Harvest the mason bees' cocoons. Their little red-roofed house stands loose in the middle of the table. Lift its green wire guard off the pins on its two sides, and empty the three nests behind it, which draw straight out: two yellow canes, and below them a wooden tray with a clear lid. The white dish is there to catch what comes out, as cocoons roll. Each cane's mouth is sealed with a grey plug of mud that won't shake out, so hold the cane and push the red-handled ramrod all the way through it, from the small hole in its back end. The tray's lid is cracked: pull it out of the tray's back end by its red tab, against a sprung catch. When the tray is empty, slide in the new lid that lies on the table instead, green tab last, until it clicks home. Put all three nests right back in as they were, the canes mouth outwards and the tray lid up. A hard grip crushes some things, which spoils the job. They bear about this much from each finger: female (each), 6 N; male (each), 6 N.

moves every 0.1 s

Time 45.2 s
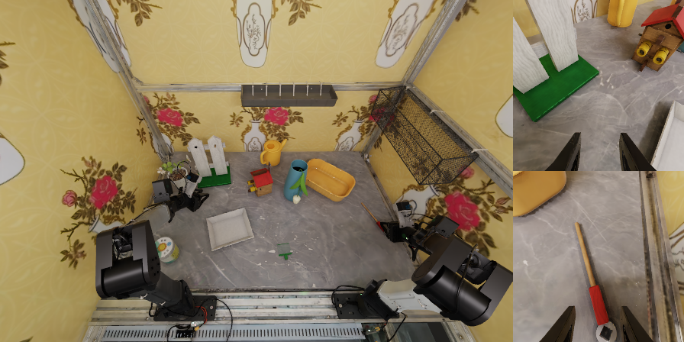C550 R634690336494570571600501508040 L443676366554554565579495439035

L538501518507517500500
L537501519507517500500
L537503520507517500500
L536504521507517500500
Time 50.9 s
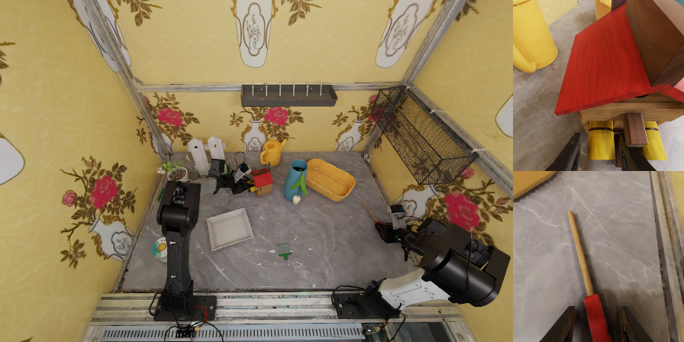C550 R634699339493570571600501508040 L491689389583548530534501406035

hold
hold
R500500500500500501460 L499501499499501500465
R500500500500500501460 L499501499499501500465
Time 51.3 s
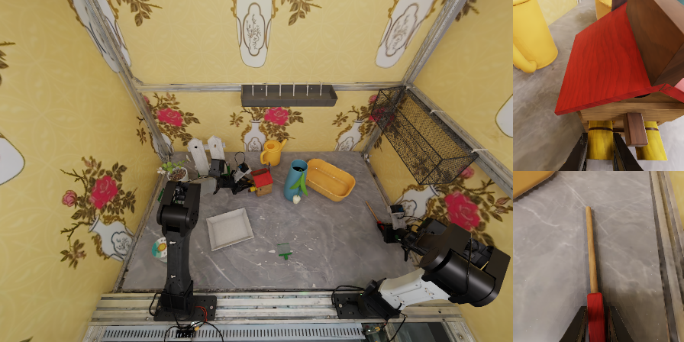C550 R634699339494570571600501508016 L491689389582548530534501406021

R500500500500500500481 L499501499499501500481
R500499500500500500487 L500500499499501500480
R500499500500500500487 L500500499499501500480
R500499500500500500487
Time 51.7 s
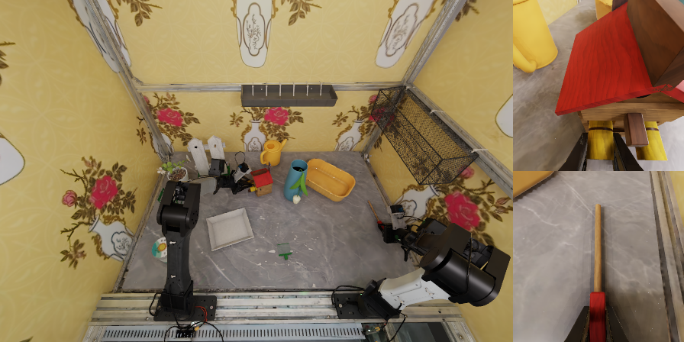C550 R634699339493570571600501508013 L491689389582548529534500406021

R500487500 L494500496
R500475500 L489501493500500500490
R492467495502495497490 L483501489
R485463489504491494490 L477501486
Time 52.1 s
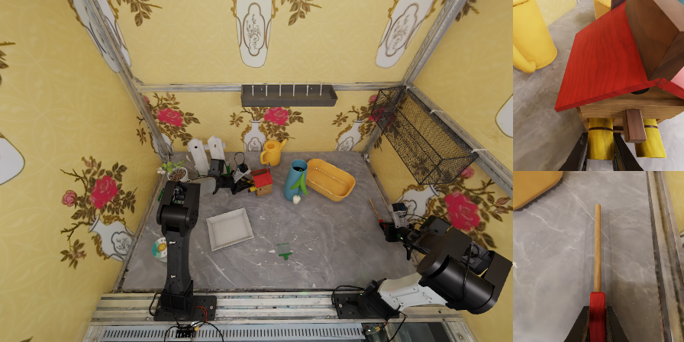C550 R633694338494570571600500509013 L490689389583547529532502405021

R471473482504486493490 L473501485
R460483477503483493490 L472500485
R452493474502482494490 L472500485498498502490
R450496475502481495490 L473499485498498502490
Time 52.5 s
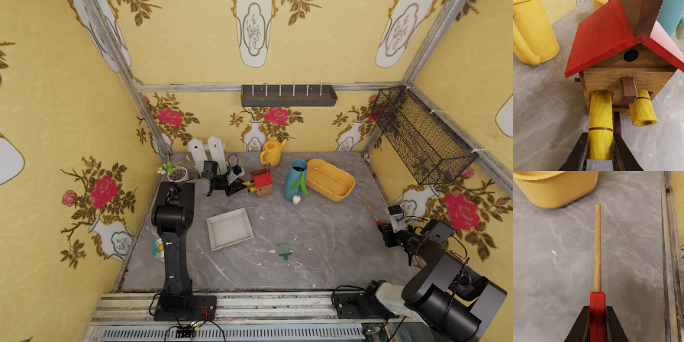C550 R624687332491568572597491521013 L483690387584546529532502405021

R450495478502480494490 L473499485498498502490
R451495480502480495490 L474499485498498502490
R450497482501479495490 L474499485498499502490
R448499483500478496490 L473498485498499502490
